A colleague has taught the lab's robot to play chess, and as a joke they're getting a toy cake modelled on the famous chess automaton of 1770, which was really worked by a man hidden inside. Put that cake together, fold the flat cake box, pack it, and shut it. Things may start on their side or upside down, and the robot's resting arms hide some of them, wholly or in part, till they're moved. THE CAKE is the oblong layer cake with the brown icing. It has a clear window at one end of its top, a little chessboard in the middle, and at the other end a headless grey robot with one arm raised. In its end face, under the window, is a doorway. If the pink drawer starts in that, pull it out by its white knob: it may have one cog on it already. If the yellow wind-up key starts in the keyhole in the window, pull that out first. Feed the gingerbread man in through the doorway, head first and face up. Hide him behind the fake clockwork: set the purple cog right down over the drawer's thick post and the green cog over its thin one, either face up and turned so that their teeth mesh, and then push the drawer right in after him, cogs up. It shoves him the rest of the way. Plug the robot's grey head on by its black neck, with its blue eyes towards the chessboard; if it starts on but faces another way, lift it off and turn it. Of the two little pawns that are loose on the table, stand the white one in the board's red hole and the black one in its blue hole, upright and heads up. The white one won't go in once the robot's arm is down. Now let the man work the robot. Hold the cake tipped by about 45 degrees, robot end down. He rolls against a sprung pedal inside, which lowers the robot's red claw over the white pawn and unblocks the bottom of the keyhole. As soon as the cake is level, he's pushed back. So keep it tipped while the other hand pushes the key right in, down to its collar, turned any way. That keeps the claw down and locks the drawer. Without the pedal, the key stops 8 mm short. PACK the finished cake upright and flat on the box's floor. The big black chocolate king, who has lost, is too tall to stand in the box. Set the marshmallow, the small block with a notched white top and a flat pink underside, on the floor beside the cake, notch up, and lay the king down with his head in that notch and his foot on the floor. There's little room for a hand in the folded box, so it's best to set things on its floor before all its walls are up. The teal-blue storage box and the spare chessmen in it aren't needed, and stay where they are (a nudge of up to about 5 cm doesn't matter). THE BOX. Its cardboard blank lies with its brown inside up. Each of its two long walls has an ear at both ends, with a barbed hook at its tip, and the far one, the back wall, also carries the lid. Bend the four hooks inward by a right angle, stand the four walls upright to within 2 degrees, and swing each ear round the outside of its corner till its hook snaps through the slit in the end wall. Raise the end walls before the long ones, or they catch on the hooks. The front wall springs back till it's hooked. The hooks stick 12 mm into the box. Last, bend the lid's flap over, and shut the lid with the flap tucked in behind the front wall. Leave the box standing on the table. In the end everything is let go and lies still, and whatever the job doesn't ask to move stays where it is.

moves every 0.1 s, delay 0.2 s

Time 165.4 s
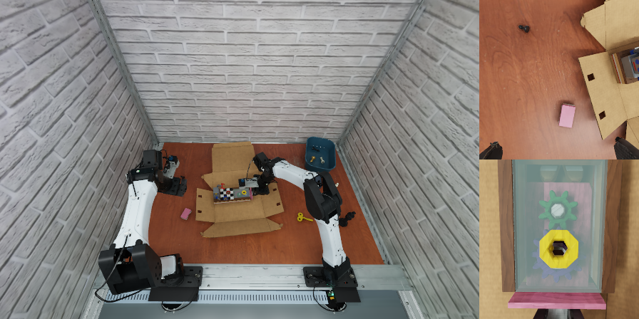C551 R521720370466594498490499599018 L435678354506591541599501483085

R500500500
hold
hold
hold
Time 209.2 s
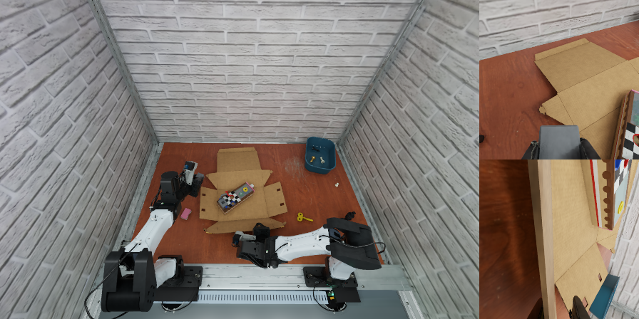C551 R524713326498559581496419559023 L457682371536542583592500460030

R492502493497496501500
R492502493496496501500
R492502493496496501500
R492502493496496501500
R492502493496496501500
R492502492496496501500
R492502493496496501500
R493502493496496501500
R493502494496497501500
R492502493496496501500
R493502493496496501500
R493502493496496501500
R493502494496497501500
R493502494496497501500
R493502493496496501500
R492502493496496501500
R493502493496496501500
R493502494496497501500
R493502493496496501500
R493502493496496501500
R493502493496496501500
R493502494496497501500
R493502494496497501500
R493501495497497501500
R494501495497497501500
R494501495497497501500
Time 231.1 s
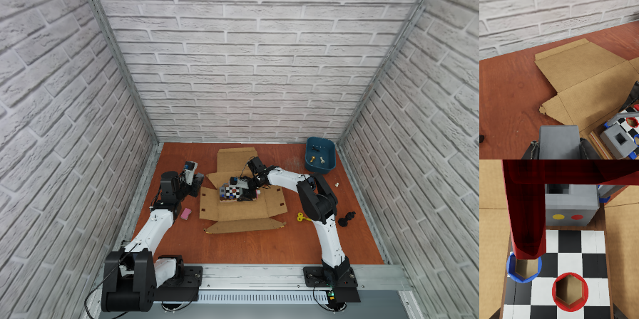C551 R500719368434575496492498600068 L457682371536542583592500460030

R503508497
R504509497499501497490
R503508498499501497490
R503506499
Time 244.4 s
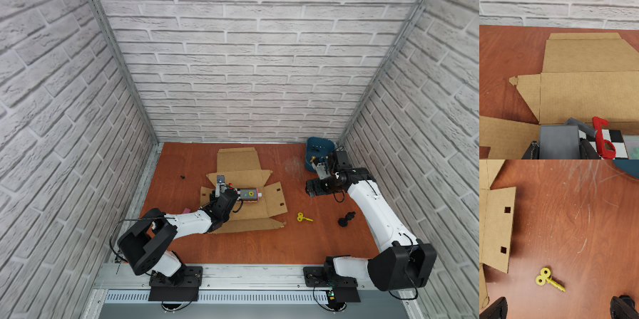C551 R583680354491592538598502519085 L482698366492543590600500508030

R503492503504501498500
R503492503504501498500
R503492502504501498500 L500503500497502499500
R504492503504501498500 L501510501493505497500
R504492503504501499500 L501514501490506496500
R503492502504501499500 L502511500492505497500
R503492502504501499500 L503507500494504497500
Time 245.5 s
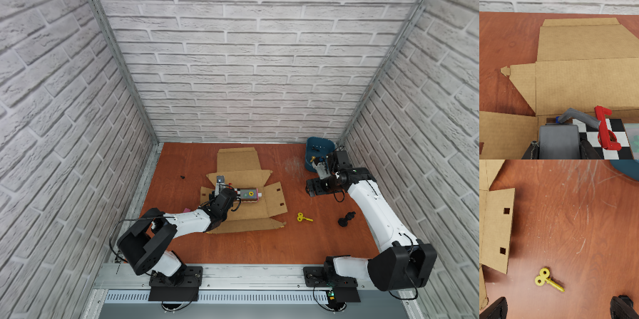C551 R583680354492592538598501519085 L482702366497550587600499504030

R503492502504501499500 L501499502
R503492502504501499500 L502499502
R503492502504501499500 L502499502
R503492502504501498500 L501499502
R503492502504501498500 L501499502
R503492502504501499500 L502499502
R503492502504501499500 L502499502
R503492503504501499500 L501499502
R503492502504501499500 L501499502
R503492502504501499500 L501499502
R503492502504501498500 L502499502
R503492502504501498500 L502499502
R503492503504501498500 L502499501
R503492502504501499500 L502499501
R503492502504501499500 L502499501
R503492503504501499500 L502499501
R503492502504501499500 L501499501
R503492502504501499500 L501499502
R503492502504501499500 L502499501
R503493502504501498500 L502499501
R503492502504501498500 L502499500
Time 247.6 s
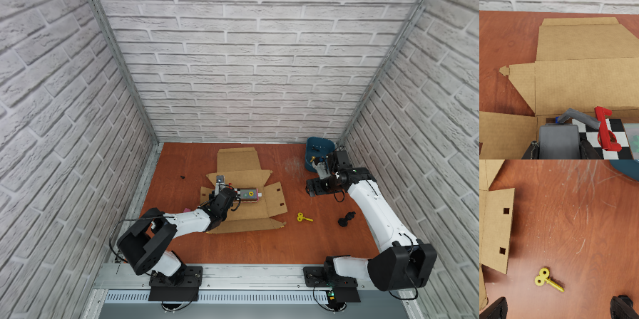C551 R583680354492592538598501519085 L482702366498550587600499504030

R502493502503501499500 L501501501
R502494503 L500503501
R502495503 L500506501499500499500
R502495503 L500508501
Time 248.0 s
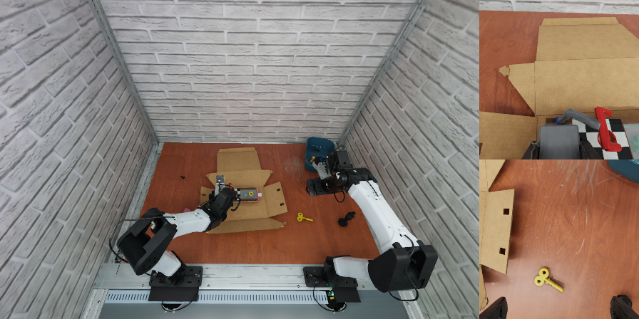C551 R583679354492592539598500519085 L482702366498550586600499503030

R502495503 L500511501498499500500
R502494503 L500513500
R502495503 L500514499497499501500
R502495503 L501513499
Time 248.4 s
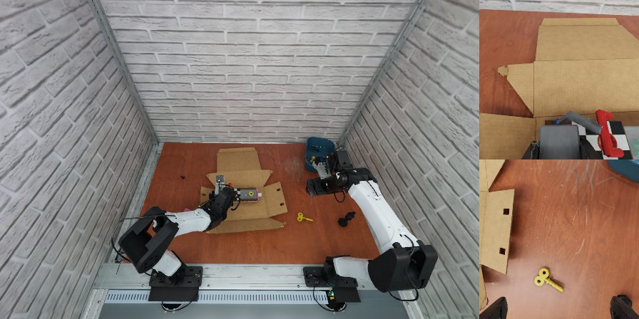C551 R583679354492592539598500518085 L483703367498550586600498504030

R502495503 L501508499
R502495503 L501508499
R502494503 L500508498
R501495503 L500508498
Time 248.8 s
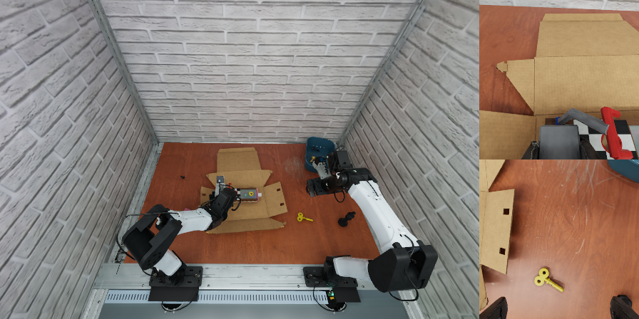C551 R583679354492592539598500518085 L482705367497551586600498505030

R501495502 L500508498
R501496502 L501508498
R501496502 L501508498
R501496502 L500508498
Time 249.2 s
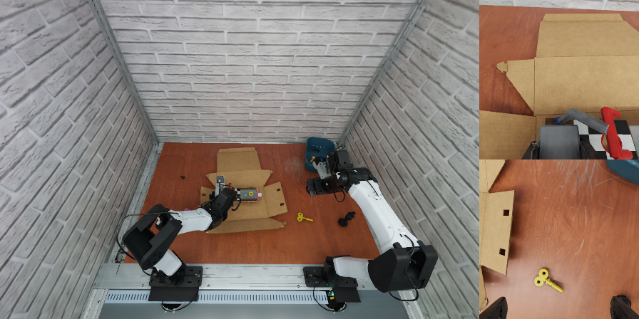C551 R584679354493591540598500518085 L482705367497551586600498505030

R501497502 L500508498
R501497501 L501508498
R501497501 L501508498
R501497501 L501508498
R501497501 L500508498
R501497501 L500508498
R501497502 L501508498
R500498502 L501508498
L501508498
L500508498497500500514
L500508498498500500513
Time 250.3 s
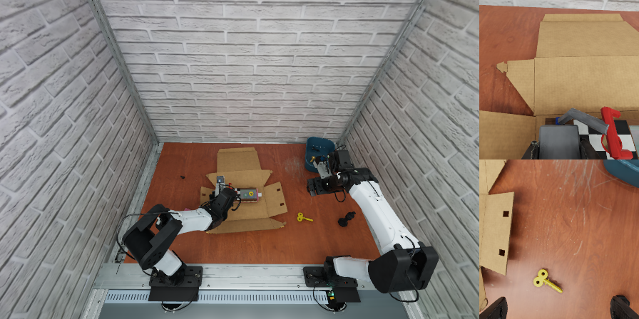C551 R584678354493591541598500518085 L482705367497551586600498505030

L500507498498500500508
L500504499
L500503499
L500503499
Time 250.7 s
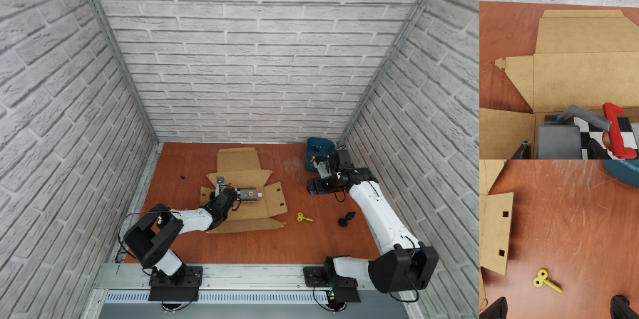C551 R584678354493591541598499518085 L483706367497552585600498505042

L500503499
L500503499
L500502499
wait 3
L500496492
L500492485
L499487478
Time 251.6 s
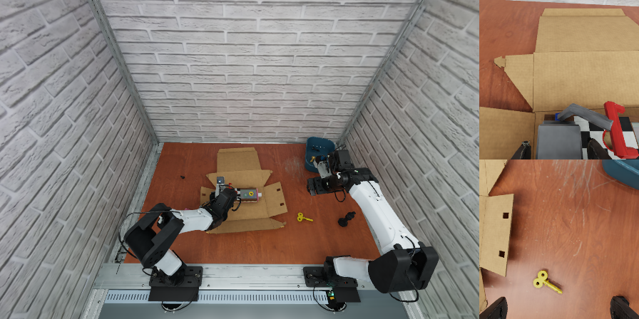C551 R584678354493591541598499518085 L483706367497553585600498505042

L498481476
L492483475498501504500
L486489474494504509500
L482496477490509513500
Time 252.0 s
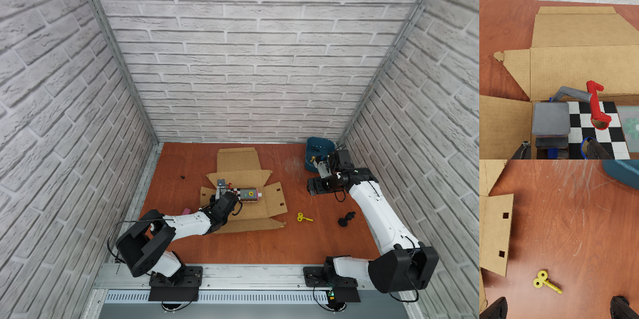C551 R584678354493591541598499518085 L484703361499553585600497503042

L483501479487513516500
L487505483484517517500
L489505486483519518500
L493499489483522515500
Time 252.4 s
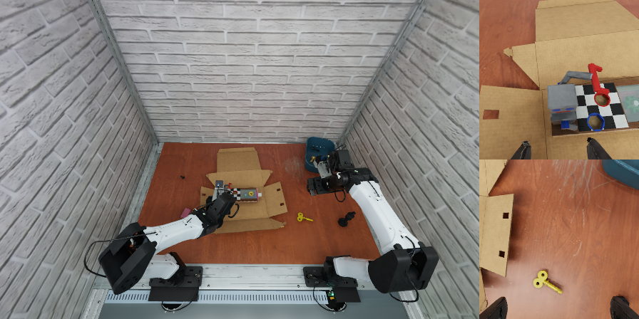C551 R584678354493591541598499518085 L480701355501560580600506495042

L496494491484524513500
L498493492485525511500
L499494492485526510500
L500495492485527508500
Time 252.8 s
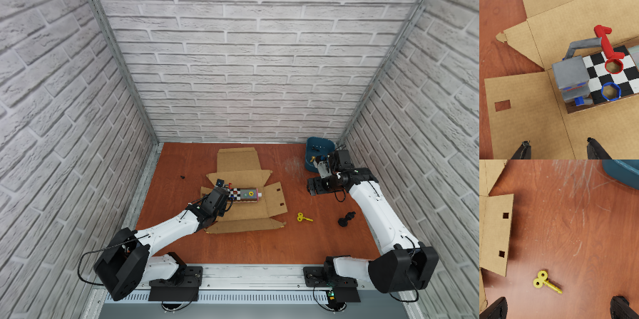C551 R584678354493591541598499518085 L476702352503573568596517476042

L500495492485528506500
L501497493485529505500
L501499493485530503500
L502498493486531501500
